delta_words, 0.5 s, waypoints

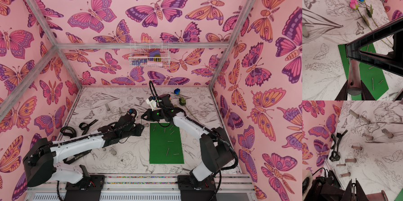R -54 698 440, -81 55 20, 58 74 33, 6. L -59 727 389, 54 65 54, 84 -46 -29, 19. Camera 882, 0 78 63, 100 1 0

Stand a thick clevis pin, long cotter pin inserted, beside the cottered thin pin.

R left 2 up 2 near 5 tipaway 7 ccw 4 tipright 1 close 6 L left 2 down 2 tipaway 4 cw 5 tipleft 5 close 19
